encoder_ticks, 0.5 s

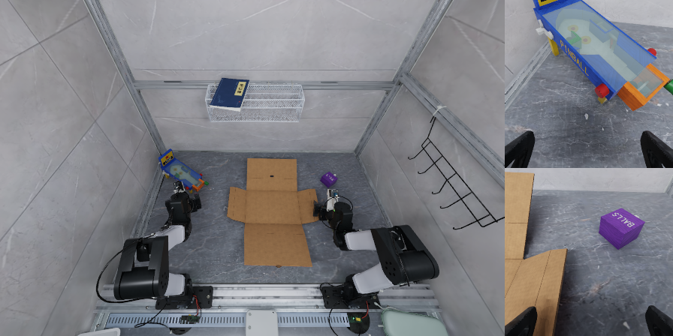R joints 7 88 18 44 8 1, 367 -282 58, 90 -3 -44, -1 -100 5, 94. L joints 3 81 26 27 -12 -4, 373 365 88, 83 27 -48, 29 -96 -4, 94. Camera -114 64 889, 64 -1 -77, 0 -100 1
2133,3053,2251,2552,2135,2058,94,2079,2974,2339,2350,1909,2001,94

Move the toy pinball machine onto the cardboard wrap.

2133,3053,2251,2552,2135,2058,94,2007,3076,2738,1915,1695,1778,94
